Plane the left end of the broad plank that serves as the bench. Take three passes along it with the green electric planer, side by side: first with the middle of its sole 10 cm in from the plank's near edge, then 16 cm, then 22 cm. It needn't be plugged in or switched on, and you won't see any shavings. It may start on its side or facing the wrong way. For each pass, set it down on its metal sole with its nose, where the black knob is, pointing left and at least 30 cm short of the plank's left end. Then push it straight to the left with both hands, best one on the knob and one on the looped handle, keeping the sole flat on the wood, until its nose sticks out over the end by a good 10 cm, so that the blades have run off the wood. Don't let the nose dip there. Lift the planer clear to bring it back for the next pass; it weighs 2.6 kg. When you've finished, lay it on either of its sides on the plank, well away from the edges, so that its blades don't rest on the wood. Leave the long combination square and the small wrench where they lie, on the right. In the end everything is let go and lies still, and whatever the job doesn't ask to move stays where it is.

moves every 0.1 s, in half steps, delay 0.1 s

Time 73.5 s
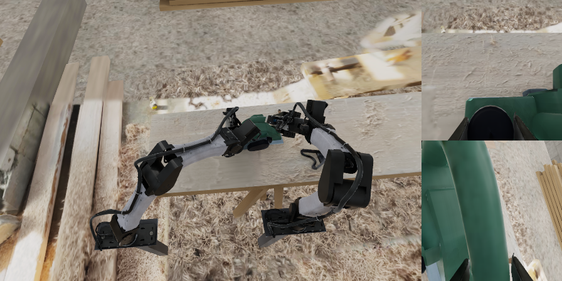C560 R561703391448559562523440577038 L515714386495567574600499507042

R474536462485490519490 L419586481498490549490
R473544460483490520490 L419586481498490549490
R475546460483490518490 L419588481499490551490
R476552457481492519490 L419586481498490549490
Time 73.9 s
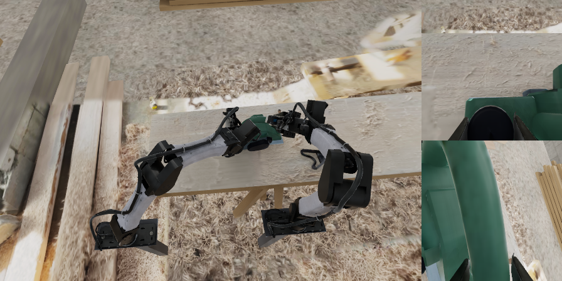C560 R560703391447558562523440577038 L515714386495567574600499508042

R478556455478494517490 L419586481498490549490
R479562452476494516490 L417586482499490551490
R480568450473494515490 L417586484499488551490
R480572448471496515490 L417586484499488551490
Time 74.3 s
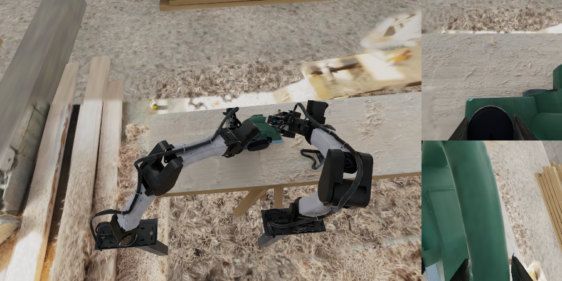C560 R560703391447558562523440576038 L515714386495566575600500508042

R480572450471496515490 L417584484498488549490
R480572448471496515490 L417584484498488549490
R480572448471496515490 L417584484498488549490
R480572450471496515490 L417586484499488551490
R482572449471496515490 L417584484498488549490
R482572449471496515490 L419584483498488549490
R480572448471496515490 L419584483498490549490
R480572448471496515490 L419582483498490549490
R482572447471496515490 L419584483498490549490
R482572447471496515490 L419584483498490549490
R480572450471496515490 L419584483498490549490
R480572448471496515490 L419584483498490549490
R482572447471496515490 L419584483498490547490
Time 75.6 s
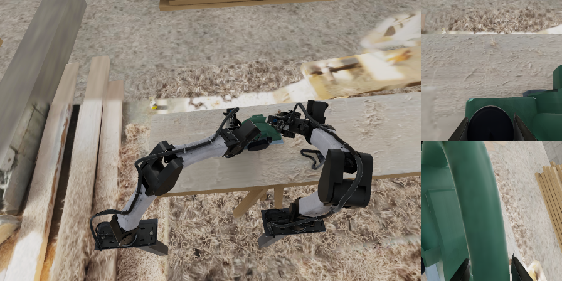C560 R560703391447558562523440576038 L515714386494565575600500508042

R482572447471496515490 L419582483496490547490
R480572448471496515490 L419584483496490547490
R480572448471496515490 L419582483496490547490
R482572447471496515490 L419584483496490547490
R482572447471496515490 L419584483496490547490
R480572448471496515490 L419582483496490547490
R482572447471496515490 L419582483496490547490
R482572447471496515490 L419584483496490547490
R480574448471496515490 L419582483496490547490
R480572448471496515490 L419584483496490547490
R482572447471496515490 L419584483496490547490
R482572447471496515490 L419582483496490547490
R482572447471496515490 L419582483496490547490
R477550459479494515504 L426564490498490542490
R474528470488492514500 L434546495503490537490
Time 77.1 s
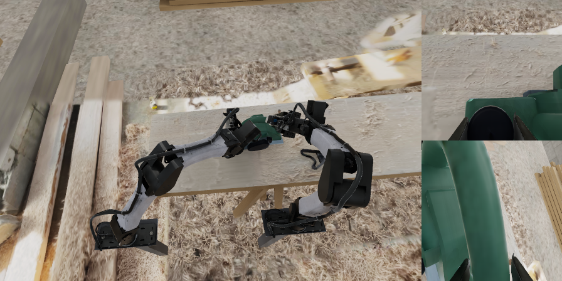C560 R560703391447557562524440576038 L515714386494565576600500508042

R467504481497490511500 L431530500506490532490
R457482490504488511500 L430512505508490527490
R440484489504488511500 L413514502506490527490
R424486486504488511500 L398516496504490528490
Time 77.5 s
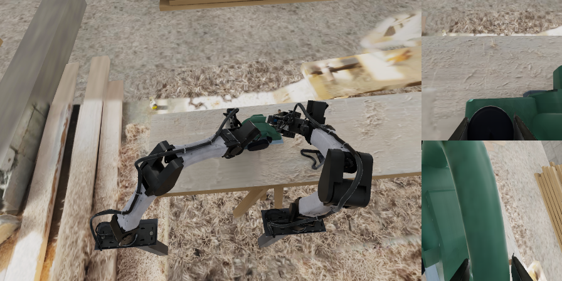C560 R560703392447558562524440576039 L514714387494563577600500508042

R406486481502488512500 L379516489500490527490
R396488476500488513490 L369518484498490528490
R393488472499488511504 L366518481496492528490
R394488470498488513500 L366518479496492528490
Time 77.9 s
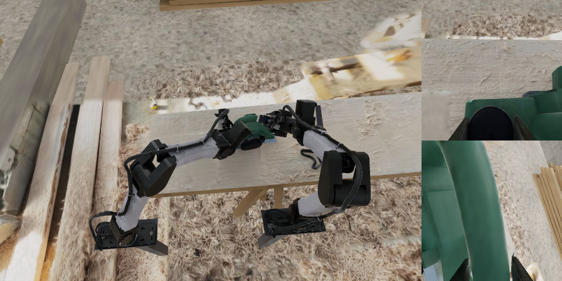C560 R550703393448557564523438575039 L504714387493563578600499509042

R396488469498488513500 L366518479496494526490
R396488467498488513500 L365520477494494527490
R396488469498490513490 L365520477494494527490
R398488469497490511504 L367520476494494527490
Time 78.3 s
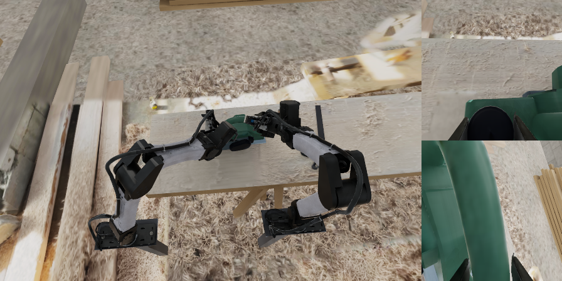C560 R538703392449558564523438575039 L492714386493563577600499509042

R399488471499490511500 L367520476494492527490
R397486473500488513500 L367522476494492527490
R396488476500488513490 L365522475494492527490
R395488478500486513490 L363524475496492526490
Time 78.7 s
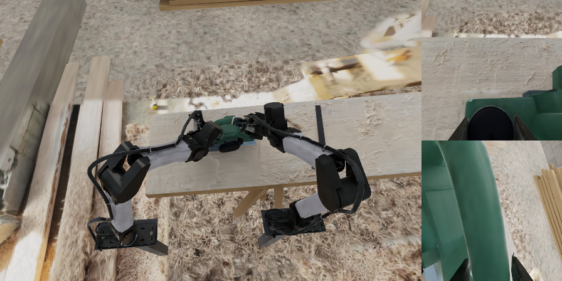C560 R527703390450557565525438574039 L481714385494564576600499508042

R395486478499486511504 L362524474493490525490
R395486480497488509500 L363524471493490525490
R395484480499488509490 L363526471493490525490
R396484482499488509490 L365526470493490525490
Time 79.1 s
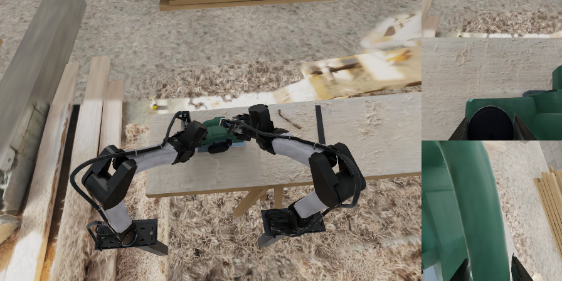C560 R515703389449557565525438574039 L469714384495565576600499508042

R396484482499488511504 L365528470491490524490
R396484482499488511500 L367528468491490524490
R398484481499488509500 L368530465491490524490
R398484481500490508490 L370530465492490521490
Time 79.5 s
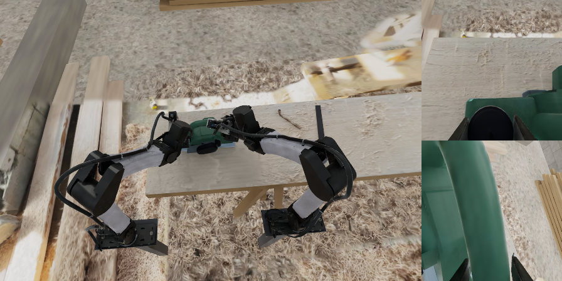C560 R503704388449557564525438575039 L457713383495566575600499508042

R400482481500490508490 L372532464490490522490
R400482481500490508504 L373532462489490520490
R402482480500490508500 L375534461489492518490
R402482480500490506500 L377534461489492518490
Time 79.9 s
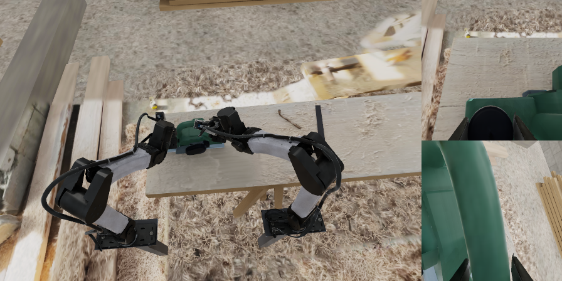C560 R491704388448557564525438575039 L445713382495566575600499508042

R402484480500492506490 L381534459489492518490
R404486481500492506490 L383534461489490518490
R406494479497492505504 L385532460491490518490
R407502476495492506500 L386530462490490516490
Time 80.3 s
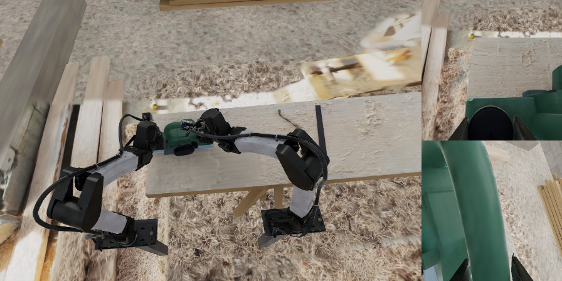C560 R479704387448557564525439575039 L433713382495566575600499507042

R408510472493492504490 L386528462490492516490
R409516470490492503490 L390524461492492515490
R411518469490492503504 L391524460492492515490
R413522468490492503500 L396524461491492513490
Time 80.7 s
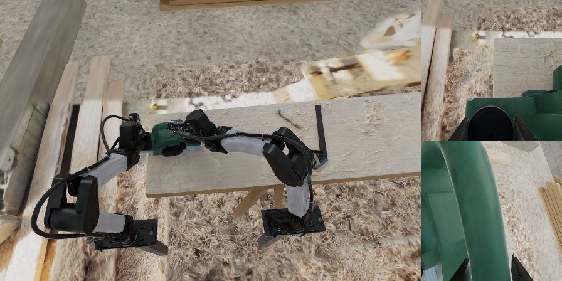C560 R466704386447557563525440576039 L421713381495567574600499507042

R417520469492492500500 L402524461491494511490
R426522471492492500490 L413524462491494511490
R437522471494492500490 L426526462493494511490
R456522474493494498504 L445524465492494509490
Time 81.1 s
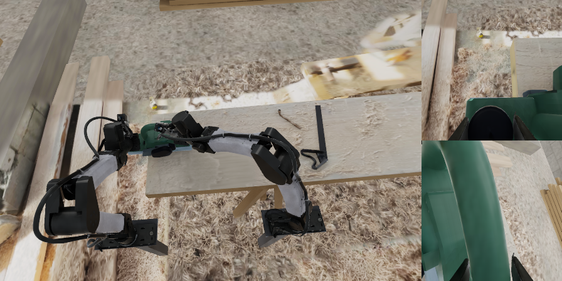C560 R456704385446557563526440576039 L411713380495567574600500507042

R463522476493494498500 L451526465492494509490
R465520475493492498500 L454524466492494509490
R464522478495492497500 L454526466492494509490
R466522477495492497500 L455526468492492507490
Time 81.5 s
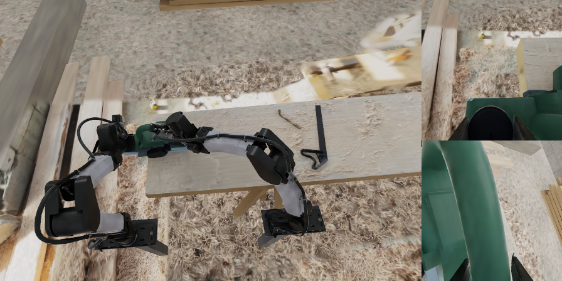C560 R452704385447557562526441576039 L407713380495567574600500507042

R466522479495492497500 L456526467492494507490
R466522479495494497500 L459526469492494507490
R466522479495494497500 L459526469492494507490
R475522480495494497500 L466526471492494507490
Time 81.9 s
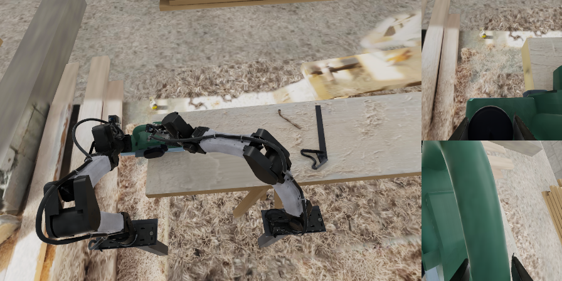C560 R449704384446557562526441577039 L404713379495567574600500507042

R480522481495494497500 L472526471492494507490
R484522482495494497500 L477526472492494507490
R484522482495494497500 L475526472492494507490
R486522481495494497500 L475526472492494507490
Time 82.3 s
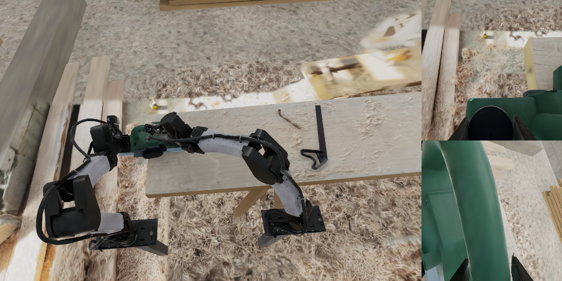C560 R448704384446557562526441577039 L403713379495567574600500507042

R484522482495494497500 L475526472492494507490
R486522481495494497500 L475526472492494507490
R484522482496494499500 L475526472492494507490
R486522481497494497500 L479524473492494507490
R488522481497494497500 L479526473492494507490
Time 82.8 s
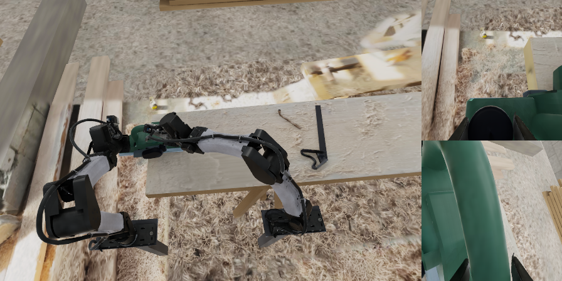C560 R448704384446557562526441577039 L403713379495566575600500507042

R488522483497494497500 L480526475492494507490
R487488491499494498490 L487492491495496504490
R487454500502496499490 L492458507501498502490
R485426507505496503490 L496432522505498503490
R485400513511498507490 L499406538513500502490
R484390517514498510490 L500394546520500502490
